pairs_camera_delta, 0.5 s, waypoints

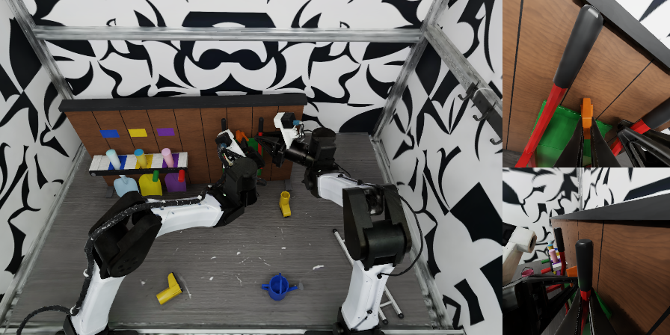R 24 -84 858, -89 -37 26, 46 -68 57, 11. L -25 -71 871, -6 -77 63, 87 -35 -35, 10. Camera 870, 2 -63 -78

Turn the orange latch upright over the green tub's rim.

R: position x=+0 y=+0 z=+0 rotation rx=-0.1 ry=+0.0 rz=+0.0 grip=-11 | L: position x=-1 y=+0 z=-1 rotation rx=-1.6 ry=-20.7 rz=+16.1 grip=-5
